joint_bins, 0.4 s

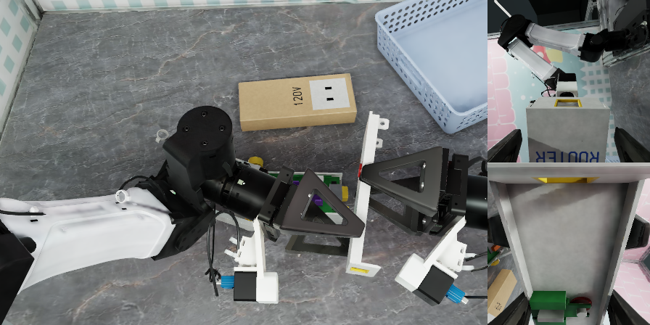R joints 17 66 22 41 -64 -101, 226 -83 230, 17 98 -4, -12 6 99, 72. L joints -42 97 42 50 74 102, 170 -53 222, -41 -91 -1, 11 -4 -99, 91. Camera -1 5 713, 47 11 -88, 6 -99 -9

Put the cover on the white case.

128 128 128 128 128 128 171 128 128 128 128 128 128 254
